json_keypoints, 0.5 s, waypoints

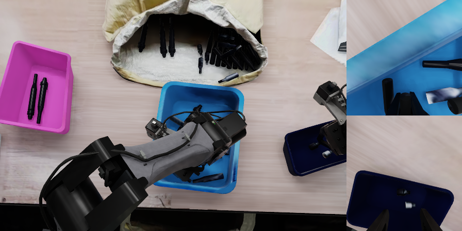R 353 -293 88, 19 15 -97, 62 -79 0, 44. L 252 48 27, 9 25 -96, 88 -46 -4, 14. Camera 54 29 812, 37 6 -93, 16 -99 0
{"right": {"points": [330.3, -311.3, 204.9, 332.9, -267.9, 88.5, 372.6, -318.4, 88.4]}, "left": {"points": [241.0, 17.5, 142.2, 267.0, 39.7, 26.0, 236.9, 55.4, 27.2]}}

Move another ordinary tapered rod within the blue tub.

{"right": {"points": [330.3, -311.3, 204.9, 332.6, -267.6, 88.5, 372.9, -318.7, 88.4]}, "left": {"points": [241.4, 15.5, 146.9, 274.3, 31.6, 30.2, 232.5, 53.1, 30.8]}}
